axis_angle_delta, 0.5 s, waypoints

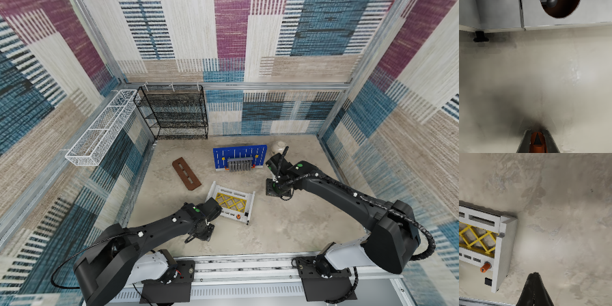R 266 -129 124, 17 16 -97, -9 -98 -18, 0. L 132 178 14, 1 0 -100, -36 -93 0, 13. Camera -46 56 799, 63 -1 -77, -3 -100 -1

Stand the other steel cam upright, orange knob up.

right position: 0.9 6.4 -1.4; rotation: 0.20 0.62 -0.76 12.6; gripper: 0.0
left gripper: 0.0
